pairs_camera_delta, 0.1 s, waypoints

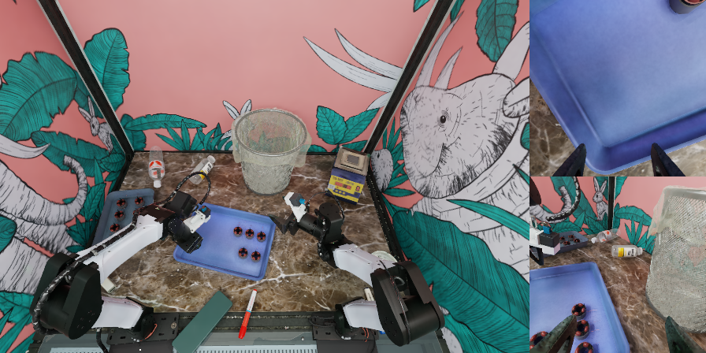R 48 106 840, -80 -37 48, 59 -65 49, 79. L -252 224 863, 9 47 88, 79 50 -35, 54. Camera 900, 4 -63 -77

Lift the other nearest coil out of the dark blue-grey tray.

R: position x=+0 y=+0 z=+0 rotation rx=+0.0 ry=+0.0 rz=+0.0 grip=+1 | L: position x=-29 y=+0 z=-7 rotation rx=-0.5 ry=+0.4 rz=-1.1 grip=+1
